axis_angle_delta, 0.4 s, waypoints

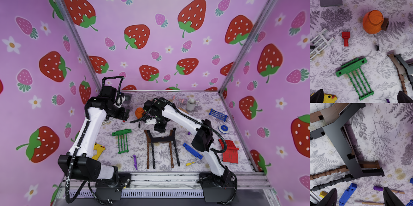R 275 12 152, 6 -11 -99, 96 -25 8, 60. L 310 267 254, 39 -11 -91, -26 -96 0, 94. Camera -124 55 882, 64 0 -77, 0 -100 -1

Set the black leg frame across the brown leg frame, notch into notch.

right position: -3.1 4.6 -7.8; rotation: -0.44 0.22 0.87 20.9; gripper: 6.1
left position: 0.0 0.0 0.0
